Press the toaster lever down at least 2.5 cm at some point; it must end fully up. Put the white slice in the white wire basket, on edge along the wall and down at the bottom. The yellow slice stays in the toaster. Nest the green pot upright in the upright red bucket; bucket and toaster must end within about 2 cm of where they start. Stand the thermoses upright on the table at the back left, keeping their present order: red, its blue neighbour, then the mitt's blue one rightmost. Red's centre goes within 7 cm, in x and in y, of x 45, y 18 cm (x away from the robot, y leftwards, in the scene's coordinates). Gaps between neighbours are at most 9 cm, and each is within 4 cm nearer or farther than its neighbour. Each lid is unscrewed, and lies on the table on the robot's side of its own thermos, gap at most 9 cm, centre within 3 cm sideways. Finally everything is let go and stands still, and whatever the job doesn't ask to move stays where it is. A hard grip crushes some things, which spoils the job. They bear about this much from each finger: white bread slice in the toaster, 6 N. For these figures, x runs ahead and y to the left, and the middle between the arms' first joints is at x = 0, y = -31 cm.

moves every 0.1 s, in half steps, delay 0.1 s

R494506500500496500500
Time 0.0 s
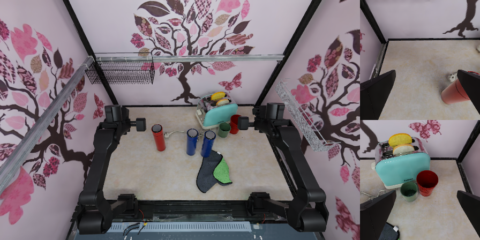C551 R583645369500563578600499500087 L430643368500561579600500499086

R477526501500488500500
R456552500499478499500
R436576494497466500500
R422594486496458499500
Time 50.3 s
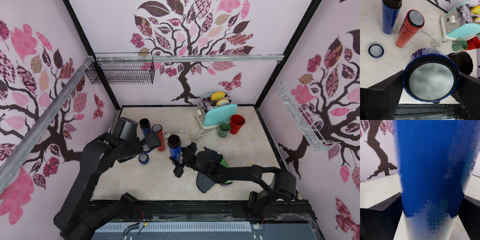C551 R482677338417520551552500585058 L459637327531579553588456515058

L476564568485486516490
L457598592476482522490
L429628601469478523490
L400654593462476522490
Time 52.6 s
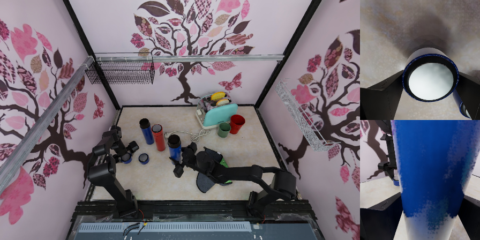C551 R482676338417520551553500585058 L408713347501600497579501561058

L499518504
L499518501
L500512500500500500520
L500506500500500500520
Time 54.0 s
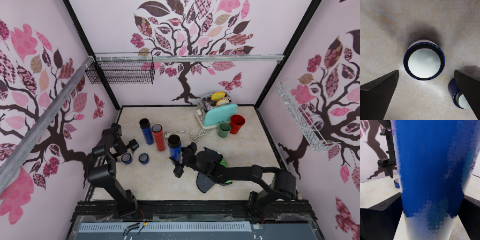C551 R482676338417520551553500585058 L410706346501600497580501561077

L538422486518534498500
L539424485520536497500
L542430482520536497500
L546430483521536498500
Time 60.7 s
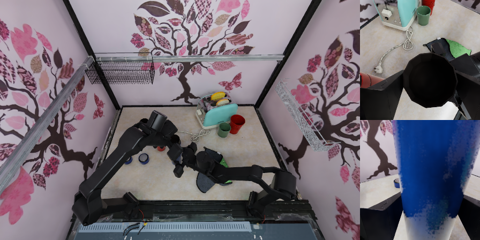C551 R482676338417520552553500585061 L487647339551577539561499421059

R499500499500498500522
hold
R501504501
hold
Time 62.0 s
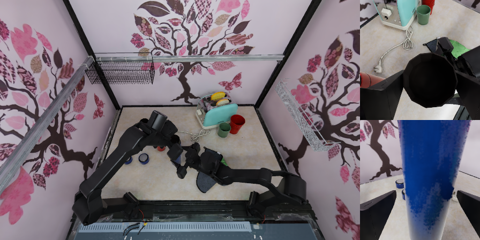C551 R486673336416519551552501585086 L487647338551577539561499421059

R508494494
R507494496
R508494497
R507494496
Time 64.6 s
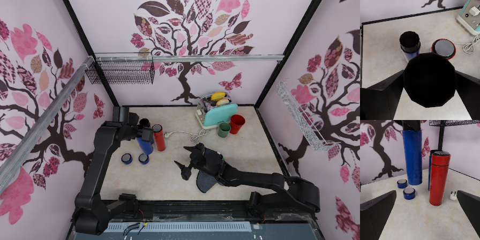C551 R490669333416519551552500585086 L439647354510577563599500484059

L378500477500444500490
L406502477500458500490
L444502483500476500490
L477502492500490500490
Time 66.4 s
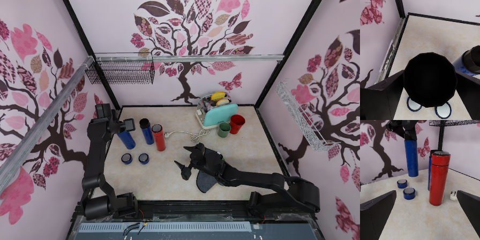C551 R490669333416519551552500585086 L410657370487577563598500521059

L485552568
L494520527
L497502506
hold
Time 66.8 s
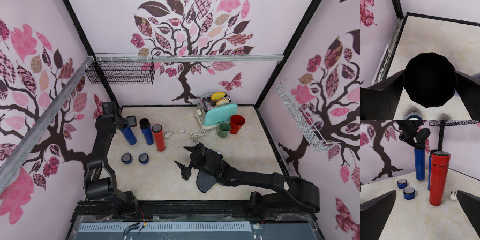C551 R490669333416519551552500585086 L408666381487577562598500521059

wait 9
L500512500
L500524500
L500530500
L500526500
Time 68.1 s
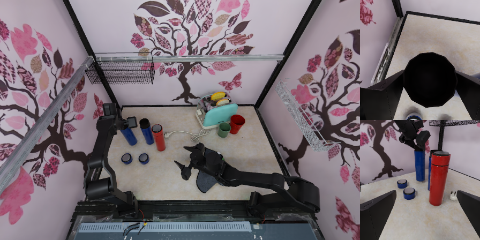C551 R490669333416519551552500585086 L408669381487577562598500521059

L500516500500500500518
L500506500500500500517
L500502500500500500514
hold
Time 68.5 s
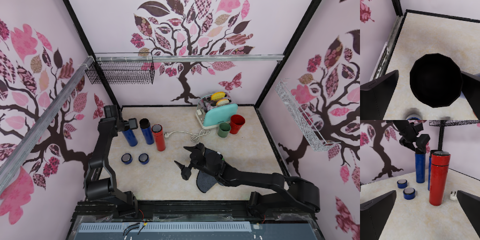C551 R490669333416519551552500585086 L408671382487577563598500521077

hold
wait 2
L508464469
L513424440
L515402429500498500504
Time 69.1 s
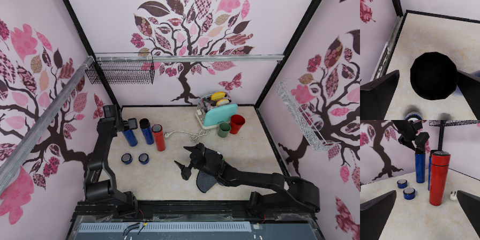C551 R490669333416519551552500585086 L409664376487577563598500521076

L514408433
L514410433500500500509
L514410433500500500506
L508444460
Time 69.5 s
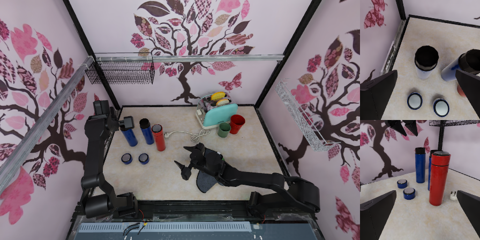C551 R490669333416519551552500585086 L412645363486577563598500521085

L502482486
hold
hold
hold
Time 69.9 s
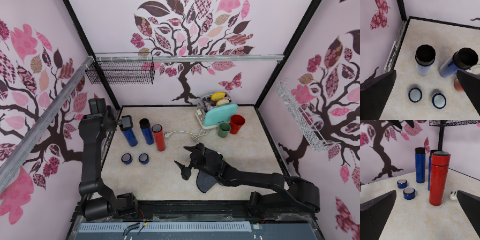C551 R490669333416519551552500585086 L412643361486577563598500521085

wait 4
R496502504
R485506516501502501500
R468512536500504500500
R455522551500506500500
R446534565
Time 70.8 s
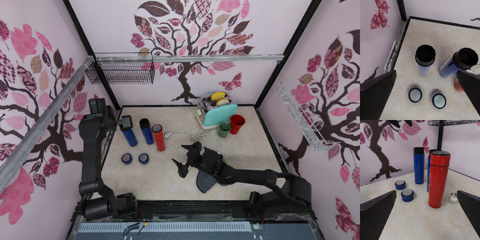C551 R486671338417519552553500585086 L412643361486577563598500521085

R445548575500506500500
R448558578500508500500
R454568575500508500500
R461570570500506500500
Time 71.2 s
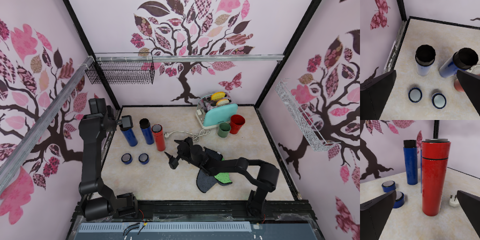C551 R474684354420519556558501582086 L412643361486577563598500521085

R472566562500506500500
R480556547
R488536527
R495514511
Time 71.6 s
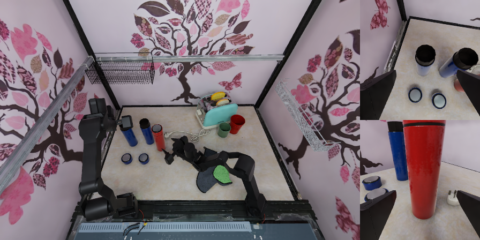C551 R471694363422520559560501580086 L412643361486577563598500521085

hold
hold
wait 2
L506500497500504503500
L524502492499516507500
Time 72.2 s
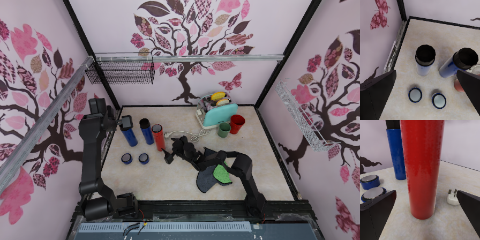C551 R470696364422520559560501580086 L413643361486577563598500521085

L548502482498532514500
L569502471496548521500
L583504460496558527500
L591508448495568531500
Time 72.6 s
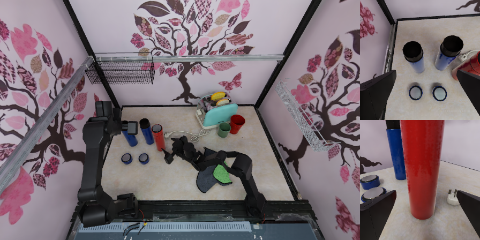C551 R470696364421520559560501580086 L423643357494577564599511496085

L592510438498574534500
L589514430501578537500
L579516426504578537500
L569518425505578535500
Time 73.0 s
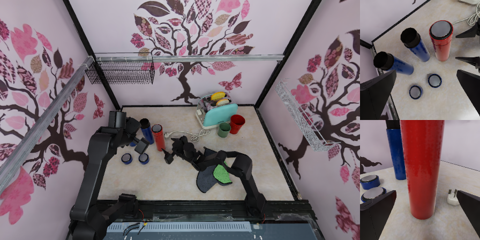C551 R470696364422520559560501580086 L441645344510578562579532448085

L556518429505572532500
L545518435506564528500
L534514444508554524500
L522512457508540518500
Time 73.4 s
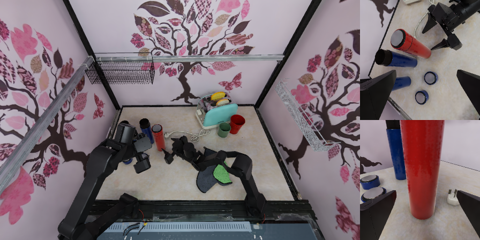C551 R470696364421520559560501580086 L453649329525578557533549419085

L514508474504526510500
L504504490502510504500
hold
hold
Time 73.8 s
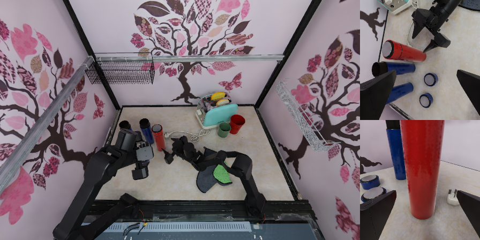C551 R470696364421520559560501580086 L455650326528579555521551417085

hold
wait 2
R492506503
R480510506
R476508508
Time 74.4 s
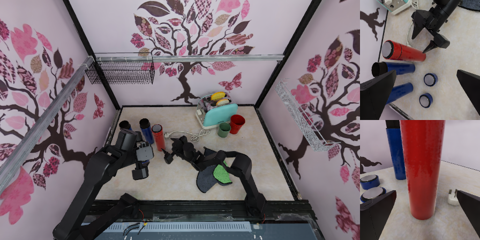C551 R469696364421520559560501580086 L455650326528579555521551417085

R476508508
R478506515
R478506515
R476506516
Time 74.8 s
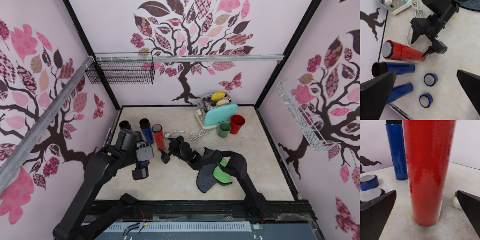C551 R464699366421520558560501580086 L455650326528579555521551417085

R475506515
R476502516
R478500518
R476498516
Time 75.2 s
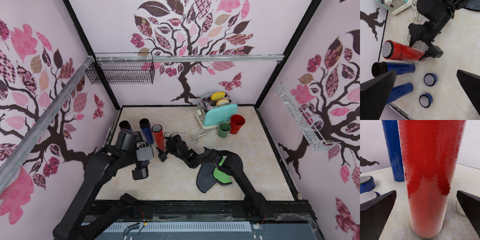C551 R460700369421520558560500580086 L455650326528579555521551417085

R476500516
R488502510500498500460
R496500504500498500460
R500500500500500500473
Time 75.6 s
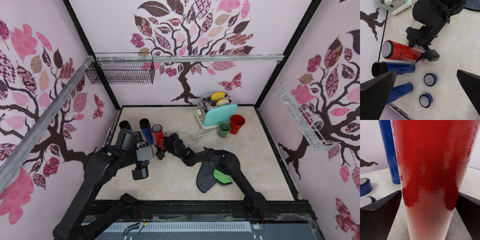C551 R457700372421520558559501580065 L455650326528579555521551417085

R499500499500500500486
R499500499500500500486
R500498500501500501486
R505486483510500496490
R512472464518500490490
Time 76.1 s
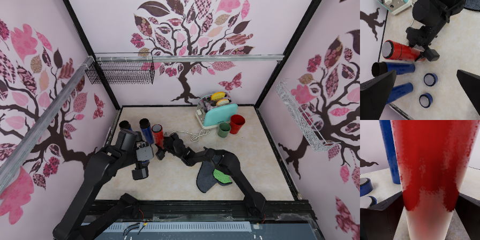C551 R457700371421520558559500581059 L455650326528579555521551417085

R513468460527500487490
R511466466532500487490
R511466469534500488490
R511466469532500487490
